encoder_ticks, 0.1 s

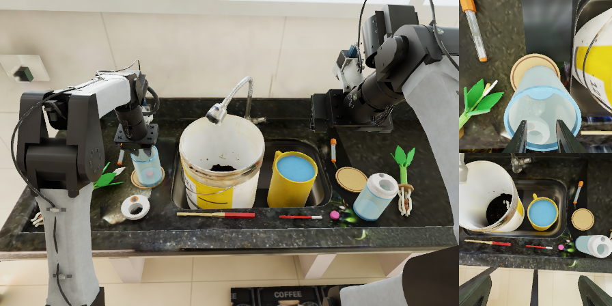R joints -3 77 93 -76 -3 -3, 301 -235 351, 51 4 -86, 3 -100 -3, 92. L joints -3 124 102 -59 0 0, 452 205 123, 15 -1 -99, -6 -100 0, 32. Camera -120 6 702, 70 -6 -71, -4 -100 4
2017,2923,3100,1189,2010,2013,92,2014,3459,3208,1371,2049,2049,32

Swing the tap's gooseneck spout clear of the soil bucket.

2098,2911,3045,1264,2075,2114,92,2022,3451,3265,1323,2049,2052,31
